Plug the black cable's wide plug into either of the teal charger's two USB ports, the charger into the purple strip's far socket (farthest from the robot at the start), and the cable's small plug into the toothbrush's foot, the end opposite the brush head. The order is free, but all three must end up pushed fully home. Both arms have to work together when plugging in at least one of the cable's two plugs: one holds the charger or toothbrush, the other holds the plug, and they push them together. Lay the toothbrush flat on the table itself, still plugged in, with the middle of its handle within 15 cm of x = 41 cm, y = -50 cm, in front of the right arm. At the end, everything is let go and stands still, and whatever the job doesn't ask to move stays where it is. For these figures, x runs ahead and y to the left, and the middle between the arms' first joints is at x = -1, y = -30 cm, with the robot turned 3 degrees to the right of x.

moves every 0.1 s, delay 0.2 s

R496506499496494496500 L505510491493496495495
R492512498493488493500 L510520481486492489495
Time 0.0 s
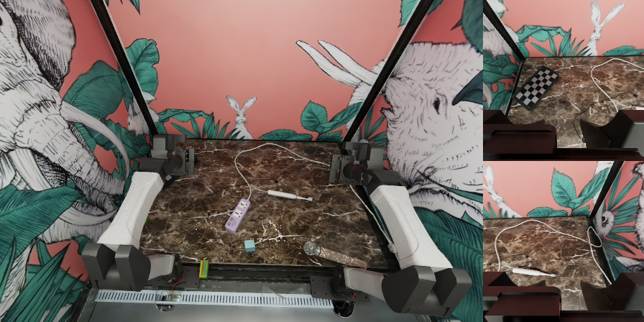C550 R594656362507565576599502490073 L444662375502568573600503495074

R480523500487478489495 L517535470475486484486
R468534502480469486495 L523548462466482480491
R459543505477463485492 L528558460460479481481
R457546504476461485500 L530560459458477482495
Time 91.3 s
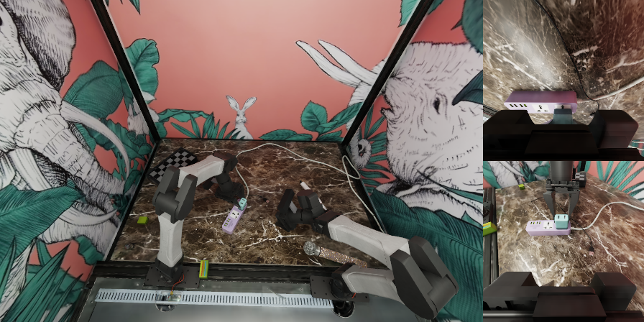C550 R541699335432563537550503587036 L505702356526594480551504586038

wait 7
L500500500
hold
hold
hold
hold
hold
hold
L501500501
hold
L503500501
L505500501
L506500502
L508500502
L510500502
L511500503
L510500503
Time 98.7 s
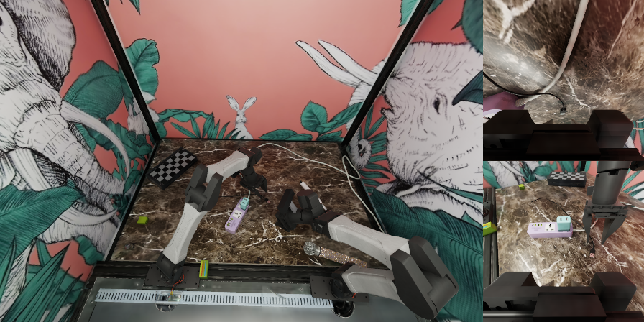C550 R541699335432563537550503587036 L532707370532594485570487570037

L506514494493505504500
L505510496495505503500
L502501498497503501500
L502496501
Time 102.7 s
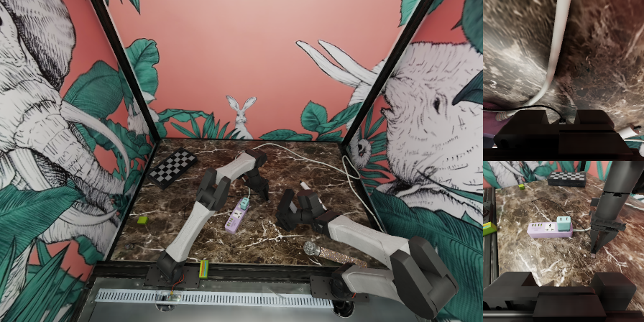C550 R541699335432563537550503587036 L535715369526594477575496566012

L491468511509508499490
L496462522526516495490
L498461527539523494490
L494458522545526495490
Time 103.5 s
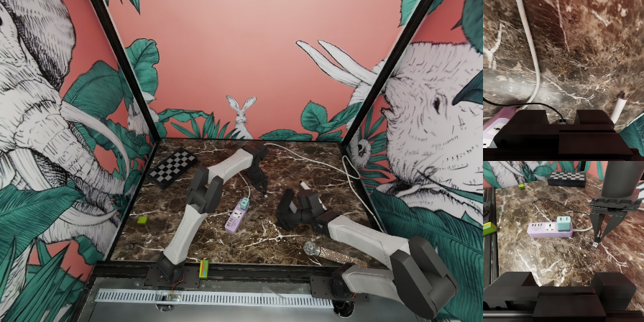C550 R541699335432563537550503587036 L531702371526596504590474534012

L489455513547521500490
L486455512547518501490
L486452511547516501490
L485451510547513501490
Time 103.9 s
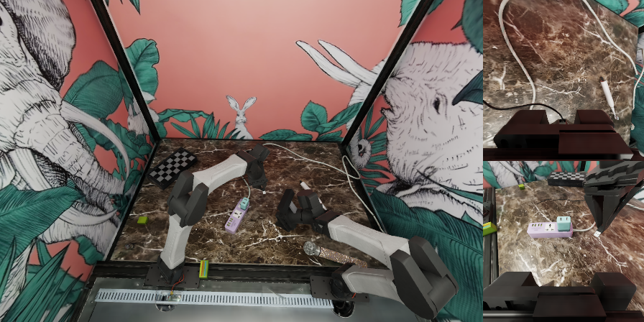C550 R541699335432563537550503587036 L528693371532589533594467498012

L483451508547511501490
L479453505546508502490
L477455504545506502490
L474457502543503501490
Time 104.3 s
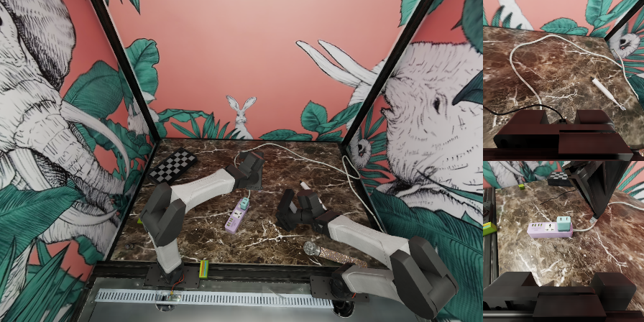C550 R541699335432563537550503587036 L522685369538571559592477469012

L472459499541501501490
L472470495535499500490
L473479491529498499490
L480495492518498499490
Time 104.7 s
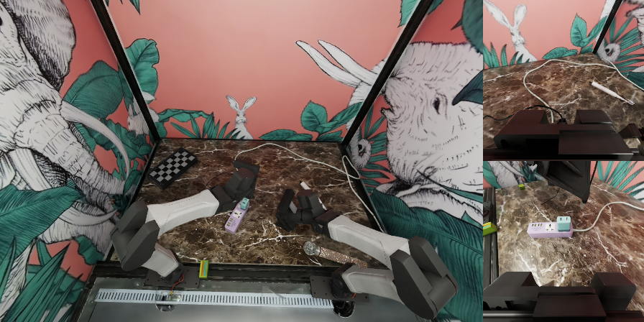C550 R541699335432563537550503587036 L514680366541548577589495455012

L486507493508499499490
L492507497503498499490
L493506498500498499490
L494501499
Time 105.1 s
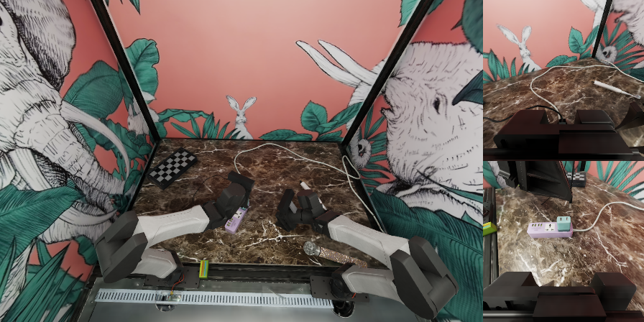C550 R541699335432563537550503587036 L509682362542538583588504453012

L495499500
L495499500
L495499500
L495499500
L495499500
L495499500
L497497501
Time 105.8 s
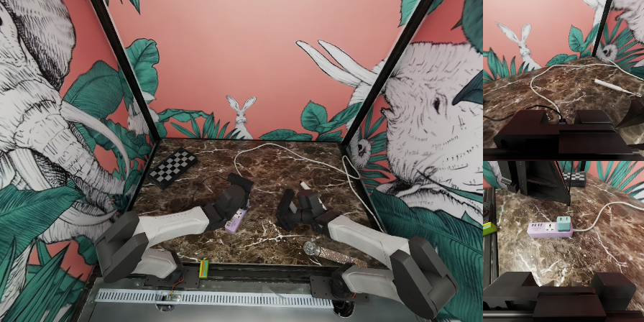C550 R541699335432563537550503587036 L509684361542538582588504453012

L498495501
L499494501
L499494501
L499494501
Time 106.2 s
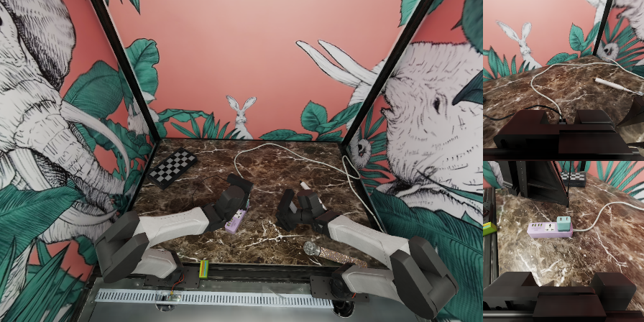C550 R541699335432563537550503587036 L508684361541539583589505454012

L499494501
L499498501
L499500502500499497490
L499503502500499497490
L499506503499499497490
L499507503499499497490
L500509503
L501511502
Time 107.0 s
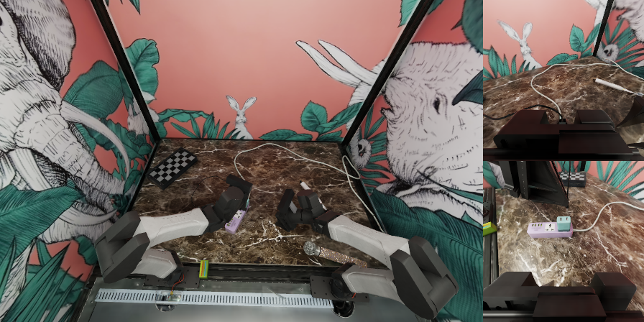C550 R541699335432563537550503587036 L508685361541538583589503455012

L501511501
L501510501
L501509501
L502507502
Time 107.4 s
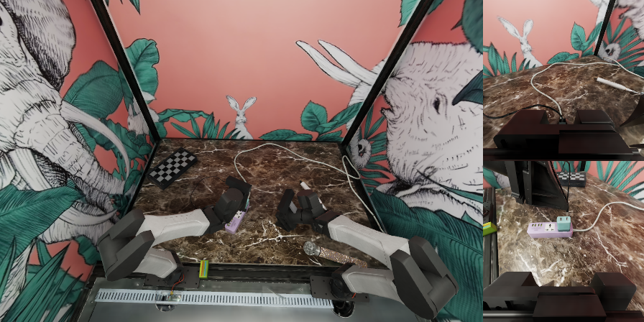C550 R541699335432563537550503587036 L507688362541538583589503455012

L502506502
L502503502
L501502501
L501502501
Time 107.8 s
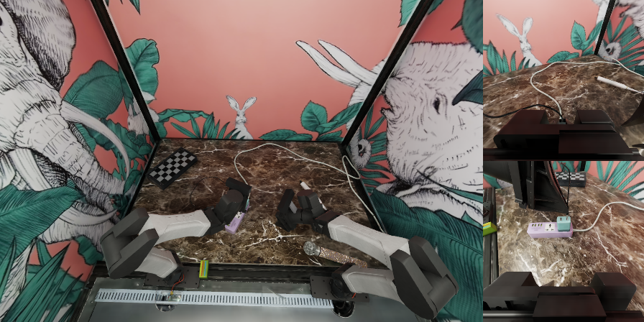C550 R541699335432563537550503587036 L508690362541538583589503455012

L500502501
L500503501
L500503500
L500503500
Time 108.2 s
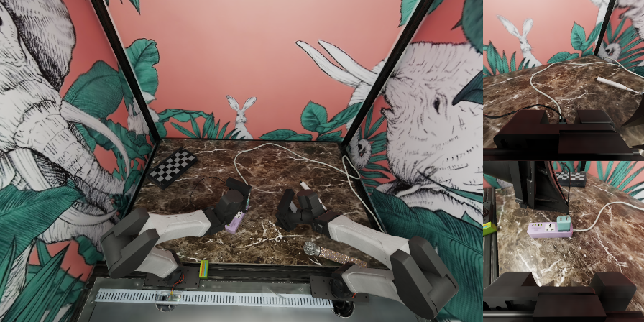C550 R541699335432563537550503587036 L508690362541537583589502455012

L500503500
L500503501
L500503501
L500503501
L500503500
L500503500
L500502500
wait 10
L501500500501500500490
L501501500
L501503500
L500504500
L501504500
